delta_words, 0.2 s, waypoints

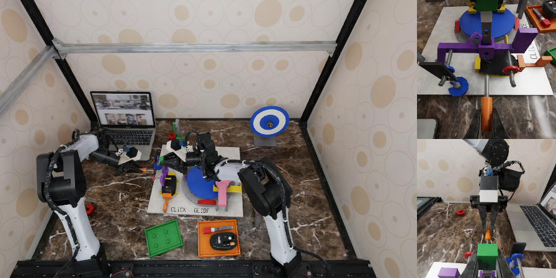R -171 710 490, -99 15 3, 2 -4 100, 20. L -285 783 497, 79 62 -1, -4 4 -100, 12. Camera 879, 0 76 65, 100 0 0

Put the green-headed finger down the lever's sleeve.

R down 9 away 1 cw 1 close 20 L right 0 close 12
